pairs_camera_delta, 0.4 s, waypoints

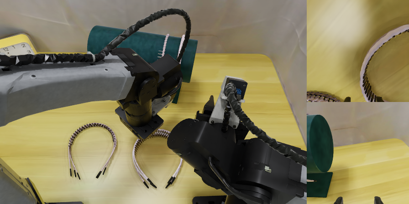R 146 1 490, 21 -64 74, 97 20 -11, 31. L -33 75 576, -1 50 87, 70 62 -35, 25. Camera 592, 2 -54 -84

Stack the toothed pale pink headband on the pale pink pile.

R: rotation rx=+0.1 ry=+0.1 rz=+0.0 grip=+1 | L: position x=-37 y=-33 z=-53 rotation rx=+15.8 ry=+19.4 rz=+12.5 grip=+1
